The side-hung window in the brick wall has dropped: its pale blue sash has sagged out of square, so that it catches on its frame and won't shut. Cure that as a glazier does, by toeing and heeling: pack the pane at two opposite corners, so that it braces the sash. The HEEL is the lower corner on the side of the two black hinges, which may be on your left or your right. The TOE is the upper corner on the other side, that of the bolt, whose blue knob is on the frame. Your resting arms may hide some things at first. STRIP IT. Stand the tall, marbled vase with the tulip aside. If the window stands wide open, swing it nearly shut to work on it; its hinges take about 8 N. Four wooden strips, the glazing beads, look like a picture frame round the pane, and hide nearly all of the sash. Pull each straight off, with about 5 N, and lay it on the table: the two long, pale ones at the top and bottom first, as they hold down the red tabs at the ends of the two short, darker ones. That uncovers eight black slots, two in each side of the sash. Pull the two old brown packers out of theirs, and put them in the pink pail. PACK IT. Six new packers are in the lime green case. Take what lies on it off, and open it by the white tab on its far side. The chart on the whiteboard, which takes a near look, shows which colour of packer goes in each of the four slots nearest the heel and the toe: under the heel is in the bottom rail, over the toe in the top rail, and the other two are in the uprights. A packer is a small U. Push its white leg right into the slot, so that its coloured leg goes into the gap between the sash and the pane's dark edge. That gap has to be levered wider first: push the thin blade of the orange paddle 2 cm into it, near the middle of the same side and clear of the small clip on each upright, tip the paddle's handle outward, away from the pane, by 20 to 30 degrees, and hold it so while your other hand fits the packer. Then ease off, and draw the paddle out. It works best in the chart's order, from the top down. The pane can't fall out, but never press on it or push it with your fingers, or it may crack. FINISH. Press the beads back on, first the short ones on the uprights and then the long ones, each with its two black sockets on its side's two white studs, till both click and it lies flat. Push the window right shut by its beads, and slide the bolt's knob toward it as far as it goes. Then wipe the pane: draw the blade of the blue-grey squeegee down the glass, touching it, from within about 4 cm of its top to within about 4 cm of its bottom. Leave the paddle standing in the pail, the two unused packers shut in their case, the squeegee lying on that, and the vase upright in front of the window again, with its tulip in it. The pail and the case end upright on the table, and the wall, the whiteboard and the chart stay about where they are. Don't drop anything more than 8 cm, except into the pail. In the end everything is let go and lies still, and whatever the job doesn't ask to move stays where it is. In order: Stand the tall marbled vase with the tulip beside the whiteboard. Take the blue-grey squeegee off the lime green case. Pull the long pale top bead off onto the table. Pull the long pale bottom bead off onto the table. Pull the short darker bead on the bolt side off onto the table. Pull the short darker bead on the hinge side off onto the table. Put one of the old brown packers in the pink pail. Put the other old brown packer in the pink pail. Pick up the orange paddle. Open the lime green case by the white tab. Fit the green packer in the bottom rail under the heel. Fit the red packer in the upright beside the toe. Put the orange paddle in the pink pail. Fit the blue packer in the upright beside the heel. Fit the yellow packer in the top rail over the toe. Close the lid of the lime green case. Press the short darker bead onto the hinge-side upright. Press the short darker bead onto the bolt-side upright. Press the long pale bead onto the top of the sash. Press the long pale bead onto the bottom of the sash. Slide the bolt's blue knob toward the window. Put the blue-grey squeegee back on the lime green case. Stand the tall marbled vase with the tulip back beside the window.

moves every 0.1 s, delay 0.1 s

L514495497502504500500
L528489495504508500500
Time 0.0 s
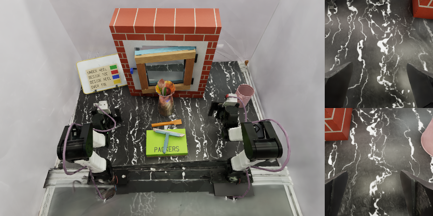C559 R580727385504535594600507493089 L424728381499530595600494503090

L538484493506510500500
L543477494508511499500
L542476494509510499500
L539478493508509498500
L539479492507509498500
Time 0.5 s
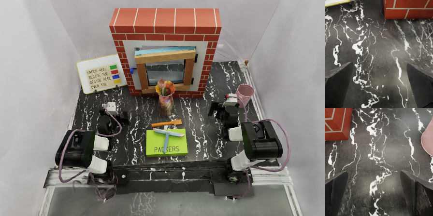C559 R580727385504535594600507493089 L441723378515524596599495486090

L539477493508509497500
L538477494508509497500
L539480493507509497500
L539480493507509498500
L539476494509508497500
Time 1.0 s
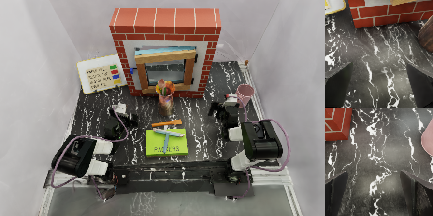C559 R580727385504535594600507493089 L456718375529518594596495471090

L539472495510509497500
L539468498511508496500
L539465500512508496500
L542460502513509495500
L544460502513509495500
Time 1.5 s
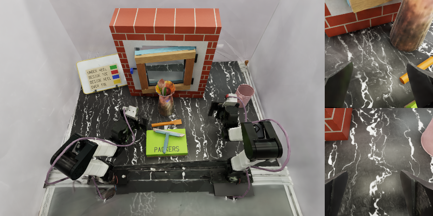C559 R580727385504535594600507493089 L472715370543514589590496457090

L541465503512509496500
L538470510511507497500
L533474516510505497500
L529475520509503497500
L523476520508502497500
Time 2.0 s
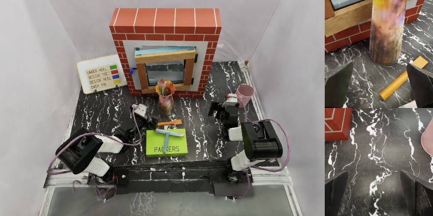C559 R580727385504535594600507493089 L486709371553507584585498447090

L517478519507501497500
L513480518507500497500
L511484516506500497500
L510484514506500497500
L510483514506500497500
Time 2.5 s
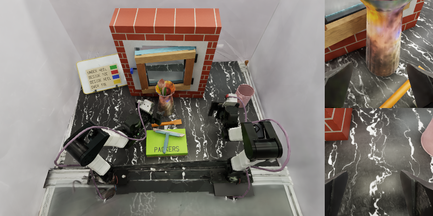C559 R580727385504535594600507493089 L491708376554506584584499446090

L510482513506500497500
L510482514506500497500
L508483512505500497500
L506484509505500497500
L505484507505500497500
